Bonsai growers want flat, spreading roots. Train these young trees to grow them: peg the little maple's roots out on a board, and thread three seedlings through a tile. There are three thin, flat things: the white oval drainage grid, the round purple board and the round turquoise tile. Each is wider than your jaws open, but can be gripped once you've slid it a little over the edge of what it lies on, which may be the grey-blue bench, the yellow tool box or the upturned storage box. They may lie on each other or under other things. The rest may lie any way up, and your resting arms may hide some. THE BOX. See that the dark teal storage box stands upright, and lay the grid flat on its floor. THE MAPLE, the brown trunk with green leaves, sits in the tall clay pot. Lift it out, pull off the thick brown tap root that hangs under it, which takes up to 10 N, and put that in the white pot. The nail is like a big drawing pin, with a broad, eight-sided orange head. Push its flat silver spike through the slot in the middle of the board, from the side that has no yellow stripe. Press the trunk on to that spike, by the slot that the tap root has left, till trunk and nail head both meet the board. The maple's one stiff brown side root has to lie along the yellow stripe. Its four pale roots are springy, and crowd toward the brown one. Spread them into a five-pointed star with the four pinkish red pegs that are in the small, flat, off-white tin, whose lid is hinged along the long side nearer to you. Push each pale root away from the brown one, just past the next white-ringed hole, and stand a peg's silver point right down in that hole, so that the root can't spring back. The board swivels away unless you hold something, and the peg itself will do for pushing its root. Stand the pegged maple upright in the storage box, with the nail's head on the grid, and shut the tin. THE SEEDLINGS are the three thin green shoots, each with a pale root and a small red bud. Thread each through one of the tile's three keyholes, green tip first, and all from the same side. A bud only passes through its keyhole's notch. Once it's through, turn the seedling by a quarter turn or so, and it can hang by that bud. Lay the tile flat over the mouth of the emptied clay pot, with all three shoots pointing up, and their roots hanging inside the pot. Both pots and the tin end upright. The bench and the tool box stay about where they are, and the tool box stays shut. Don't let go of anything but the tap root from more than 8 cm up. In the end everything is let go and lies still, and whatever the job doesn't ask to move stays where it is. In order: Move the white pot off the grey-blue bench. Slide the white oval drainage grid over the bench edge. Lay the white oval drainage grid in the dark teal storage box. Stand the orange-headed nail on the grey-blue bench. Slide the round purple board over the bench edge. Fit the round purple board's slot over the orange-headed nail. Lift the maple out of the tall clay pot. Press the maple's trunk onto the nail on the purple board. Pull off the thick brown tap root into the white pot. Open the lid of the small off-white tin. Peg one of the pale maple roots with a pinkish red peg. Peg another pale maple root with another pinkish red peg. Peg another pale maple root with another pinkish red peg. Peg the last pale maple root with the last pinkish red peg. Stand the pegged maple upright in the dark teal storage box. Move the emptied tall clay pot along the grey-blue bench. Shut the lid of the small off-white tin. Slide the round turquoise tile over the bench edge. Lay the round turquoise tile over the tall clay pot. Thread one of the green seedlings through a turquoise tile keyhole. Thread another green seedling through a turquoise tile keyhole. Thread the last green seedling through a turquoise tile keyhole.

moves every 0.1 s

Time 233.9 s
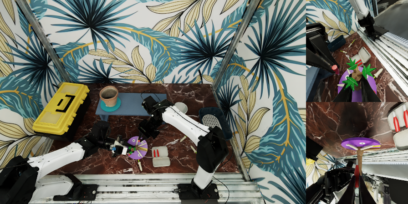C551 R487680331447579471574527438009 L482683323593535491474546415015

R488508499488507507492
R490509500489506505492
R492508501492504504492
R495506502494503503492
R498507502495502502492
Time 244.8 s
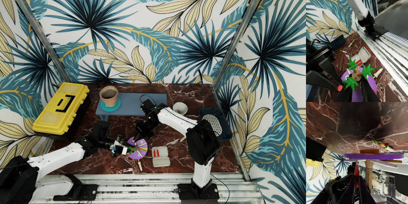C551 R479689335437569464567526431009 L482683323593535491474545415015

R493500504
R496500502
hold
hold
hold
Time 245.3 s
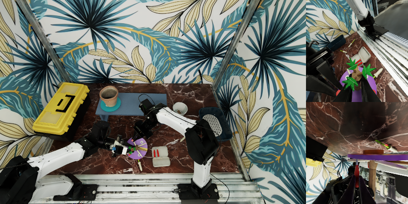C551 R478689336437569466567527431009 L482683323593535491474545415015

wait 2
R499500499
R498500499
R498500498
R497501498
R498501498
hold
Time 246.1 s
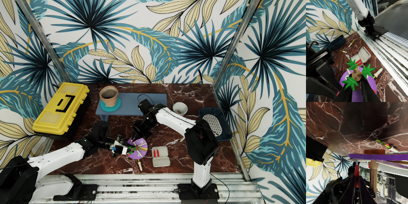C551 R477689335437569466567528431009 L482683323593535491474545415015

hold
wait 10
R501502498
R501502498
R500501498
hold
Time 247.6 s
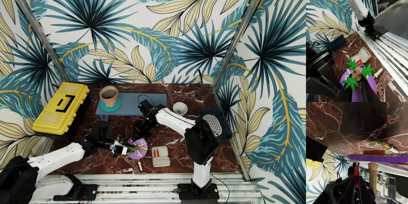C551 R477689335437569466567527431009 L482683323593535491474545415015

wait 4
R500501500
R500503501
R501504502
R501506503
R501505503
R501505502
R501503502
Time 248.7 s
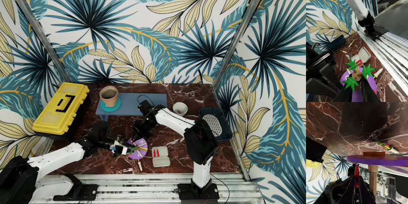C551 R477690335437570466567527431009 L482683323593535491474545415015

R501503502
R501502502
R501502502
R501502502
R501502501
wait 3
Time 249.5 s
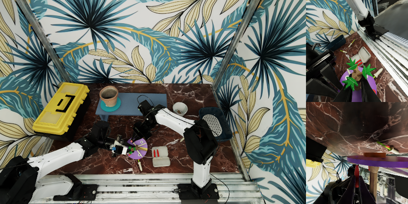C551 R477690335437569466568528432009 L482683323593535491475545415015

R501502501
R501503502
R501505502
R501506503
R501507504
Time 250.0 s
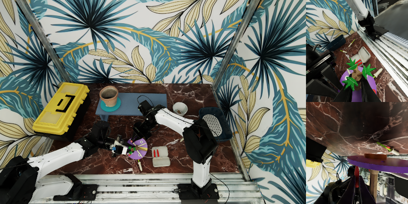C551 R476691335437569465568528432009 L482683323593535491475545414015

R502508504
R501506503
R501503502
hold
hold
R501500501501500500514
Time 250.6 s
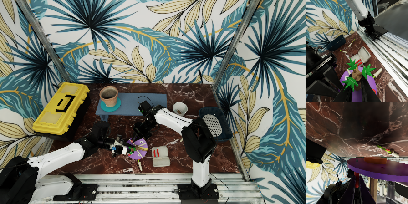C551 R477693336437569465568528432010 L482683323593535491475545414015

R501500501501500500508
R501500501501500500505
hold
R500499502 L499503499
R500499502 L499502499
R500499502 L500503499
R503494503 L500502499
R507490504500500500500 L499502499
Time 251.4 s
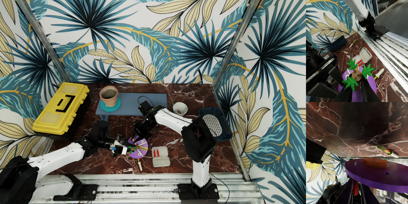C551 R477693336437569465568528432017 L482682323594534491475547416015

R513483507 L499502499
R518476509 L500502499
R523474501504497498500
R527476490508494496500
R532479479512491493500
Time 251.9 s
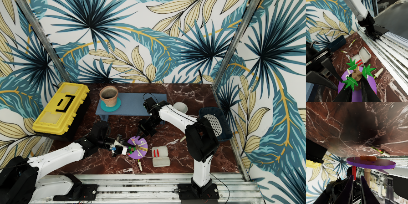C551 R484689339439572466570528434017 L482683323593535491475546415015

R536481475517489491500
R538488474519488489500 L495491507500494498490
R538496476520488487500 L490482513500490497490
R536501480520487486500 L486474518501485495490
R533503481521487486500 L484471522502483494490
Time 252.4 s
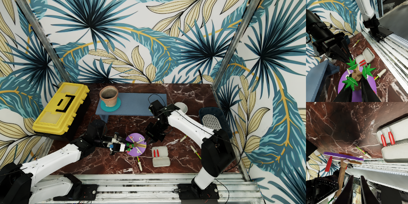C551 R497687331452585477581532451017 L479677326595531499483547414015

R530505485522487486500 L484473524502481494490
R529507488523487486500 L484475525502481495490
R526508492523487487500 L488484519501485496490
R524509496524487487500 L493493513501490498490
R521511500524487488500 L497499509501494499490
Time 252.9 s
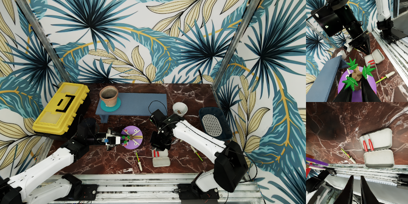C551 R508691324470595490593527474017 L475669331596526513499548412015

R518512503525487488500 L497501507502495500490
R515514506526488488500 L497501506502496500490
R513515509526488489500 L498501506503496500490
R510516512527488489500 L498501505502497500490
R508516516527489490500 L498500504
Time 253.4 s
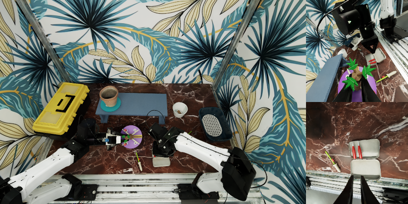C551 R514701322485598509599515497017 L475670333595527516501548412015

R503515518526490491500 L499498502
R500512520524492493500
R497508520521493495500
R496502518517496498500
R496502516514497498500
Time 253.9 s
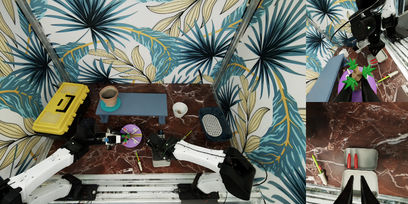C551 R515708325492596527599506510017 L474669333595526518502549413015

R496502514512498498500
R496504512510498498500
R496504511509498498500
R496503510509498498500
R496503510509498498500
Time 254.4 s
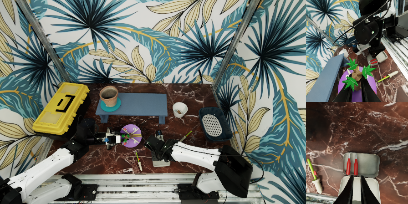C551 R514711327493594534599502514017 L474669333595526518502549413015

R496502508508498499500
R497499508507499499500
R498497507506500500500
R498496506506500500500
R499496505505500500500
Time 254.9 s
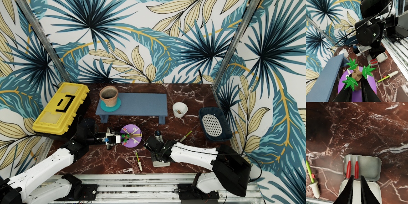C551 R514712328493593537599501516017 L474669333595526518502549413015

R499496504504500500500
R499496504504500500500
R499496503
R499497502
R500498501
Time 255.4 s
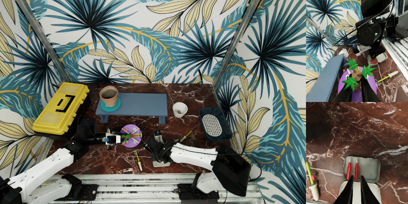C551 R513711329494592540599500516017 L474669333595526518502549413015

hold
hold
hold
hold
hold
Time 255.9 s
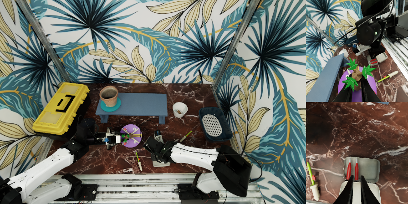C551 R514711329494591540599500516017 L474669333595526517502549413015

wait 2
R500506498499501500500
R500510498
R499513497
R499510498
R498510499
R498511500
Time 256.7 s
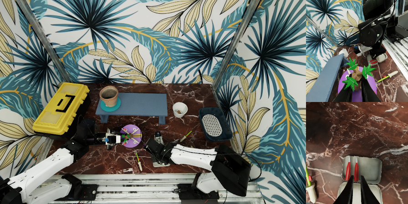C551 R514714329493591540599500516017 L474669333595526517502549413015

R499511500
R499512500
R499512500
R499511500
R500509500
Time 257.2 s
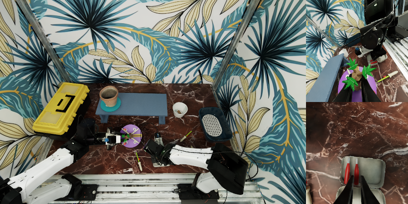C551 R514717329493591540599500516017 L474669333595526517502549413015

R499506500
R499504500
R500505500
R501505499
R500504499
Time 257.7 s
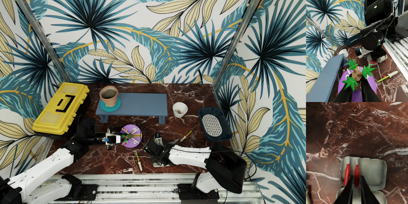C551 R513718329494591540599500516017 L474669333595526517502549413015

hold
hold
hold
hold
hold
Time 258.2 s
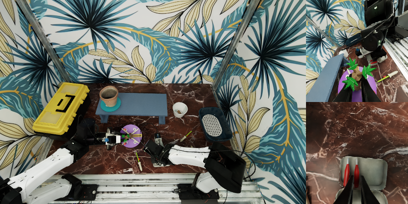C551 R514718328494592540599500515017 L474669333595526517502549413015

R500499500500500500484
R500499500500500500484
R500499500500500500492
R500499500501500500492
R500499500500500500492
R500485500
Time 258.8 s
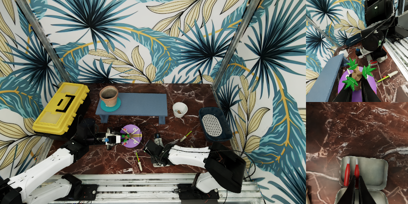C551 R513718328494592540599500515009 L474669333595526517502549413015

R501470501
R498461501498502501492
R496459501497503503492
R497466499494504502492
R500473495491504502492
